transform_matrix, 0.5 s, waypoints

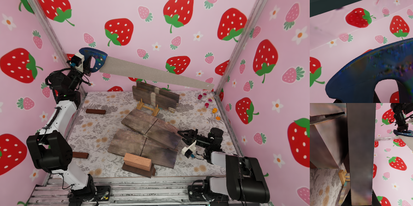R 261 -169 169, 39 92 -5, 12 0 99, 19. L 497 295 518, 80 -41 44, -15 -84 -52, 27. Camera -122 -29 871, 66 0 -75, 0 -100 0
right matrix: -0.911 0.122 0.394 0.261 0.397 0.000 0.918 -0.169 0.112 0.992 -0.049 0.169; gripper: 0.019
left matrix: -0.587 -0.148 0.796 0.497 -0.345 -0.844 -0.411 0.295 0.733 -0.515 0.444 0.518; gripper: 0.027

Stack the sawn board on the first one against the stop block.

right matrix: -0.967 -0.007 0.253 0.235 0.253 0.003 0.967 -0.152 -0.008 1.000 -0.001 0.193; gripper: 0.000
left matrix: -0.582 -0.149 0.800 0.497 -0.341 -0.848 -0.406 0.295 0.738 -0.509 0.443 0.519; gripper: 0.000
